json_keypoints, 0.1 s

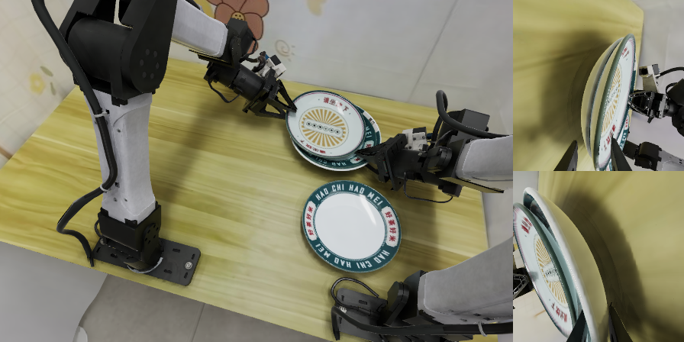R 316 -148 27, 42 67 -61, -33 -52 -79, 18. L 374 38 60, 0 -85 -52, -3 -52 85, 29. Camera -79 -13 551, 49 14 -86, 26 -97 0
{"right": {"points": [265.9, -228.2, 100.9, 322.5, -138.1, 42.3, 309.8, -157.9, 12.1]}, "left": {"points": [373.4, 140.2, 122.6, 373.2, 24.8, 81.4, 374.7, 50.4, 39.3]}}

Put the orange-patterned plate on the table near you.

{"right": {"points": [265.9, -228.2, 100.9, 319.5, -142.8, 35.1, 312.9, -153.2, 19.3]}, "left": {"points": [372.9, 135.2, 127.6, 373.1, 19.7, 86.5, 373.8, 45.6, 44.0]}}
